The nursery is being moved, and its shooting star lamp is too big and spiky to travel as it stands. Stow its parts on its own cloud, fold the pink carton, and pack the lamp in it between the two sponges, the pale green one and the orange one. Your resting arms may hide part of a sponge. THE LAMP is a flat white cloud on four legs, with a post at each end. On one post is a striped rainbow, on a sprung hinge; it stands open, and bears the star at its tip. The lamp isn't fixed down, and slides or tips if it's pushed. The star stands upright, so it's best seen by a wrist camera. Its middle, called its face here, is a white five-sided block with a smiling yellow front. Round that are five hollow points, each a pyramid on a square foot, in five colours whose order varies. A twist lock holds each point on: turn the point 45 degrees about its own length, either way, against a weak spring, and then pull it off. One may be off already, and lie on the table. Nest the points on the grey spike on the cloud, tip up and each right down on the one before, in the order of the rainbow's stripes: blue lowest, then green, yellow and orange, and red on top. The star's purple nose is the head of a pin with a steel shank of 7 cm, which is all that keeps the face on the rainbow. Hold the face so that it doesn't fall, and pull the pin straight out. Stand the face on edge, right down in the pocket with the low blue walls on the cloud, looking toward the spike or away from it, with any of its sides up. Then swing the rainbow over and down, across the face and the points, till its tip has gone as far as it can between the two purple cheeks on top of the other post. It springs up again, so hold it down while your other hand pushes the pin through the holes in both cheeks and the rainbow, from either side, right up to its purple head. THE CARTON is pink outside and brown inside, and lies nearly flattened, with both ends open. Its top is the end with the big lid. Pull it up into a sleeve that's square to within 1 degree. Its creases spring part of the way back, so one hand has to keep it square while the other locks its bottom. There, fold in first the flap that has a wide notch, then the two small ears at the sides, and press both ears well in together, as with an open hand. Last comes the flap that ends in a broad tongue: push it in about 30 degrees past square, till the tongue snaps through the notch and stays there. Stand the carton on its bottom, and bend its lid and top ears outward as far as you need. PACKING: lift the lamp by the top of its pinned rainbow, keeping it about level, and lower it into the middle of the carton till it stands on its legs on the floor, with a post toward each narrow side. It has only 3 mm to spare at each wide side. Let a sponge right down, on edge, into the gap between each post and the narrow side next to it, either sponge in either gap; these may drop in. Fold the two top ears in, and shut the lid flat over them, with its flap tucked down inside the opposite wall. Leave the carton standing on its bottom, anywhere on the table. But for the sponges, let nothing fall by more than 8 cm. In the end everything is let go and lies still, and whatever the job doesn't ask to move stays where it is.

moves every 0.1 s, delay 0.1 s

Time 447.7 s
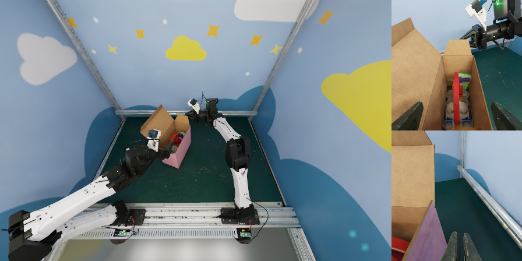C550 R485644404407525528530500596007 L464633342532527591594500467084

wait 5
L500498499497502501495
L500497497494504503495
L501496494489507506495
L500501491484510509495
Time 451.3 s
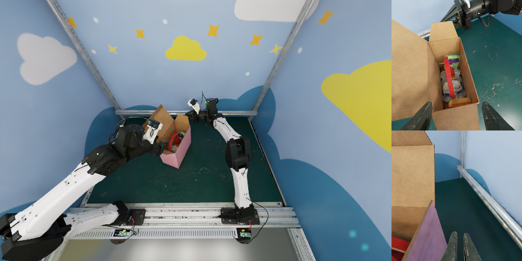C550 R485644404407525528530500596007 L463626337542558570586500449061

L499512498496501503500
L500511498497501503500
L500510499497501503500
L500509499497501502500
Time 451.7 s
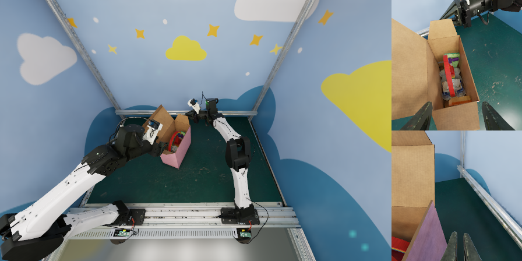C550 R485644404407525528530500596007 L463627337542559569586501448061

L500509499497500502500
L500508499497500502500
L500508499498500502500
L500508500498500502500
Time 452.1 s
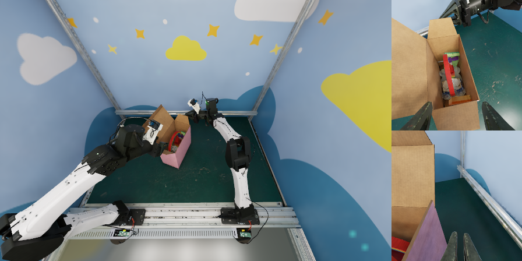C550 R485644404407525528530500596007 L463627337542559569585501448061

L501507500
L501507500
L501507487500501500495
L500507474503501498495
L496511463507500496495
L492509460510499492495
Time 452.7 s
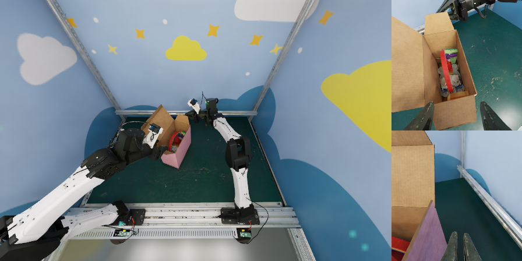C550 R485644404407525528530500596007 L463630329544559568583502445055

L489507468511496491495
L488513481513495489495
L489520491515494488495
L492527504515495488495
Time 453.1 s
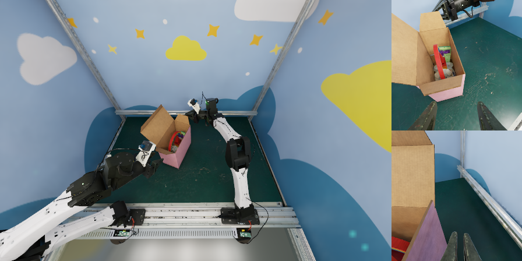C550 R485644404407525528530500596007 L458636318549545574583502444048

L497524513516495487495
L502516526516497487495
L501509533517498488495
R498498490 L505488533513500491495
